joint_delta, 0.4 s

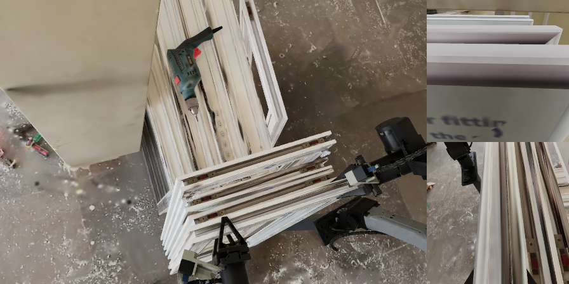R joints 8 62 73 -91 -48 -64, 138 -164 872, 0 76 -65, 97 -16 -18, 35. L joints -77 38 36 -23 -57 -114, 185 139 862, 93 -29 -23, 24 -2 97, 51. Camera 255 335 1611, 14 -32 -94, -43 -87 24

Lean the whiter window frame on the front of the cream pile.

R477520458464364443465 L500554477591412545459
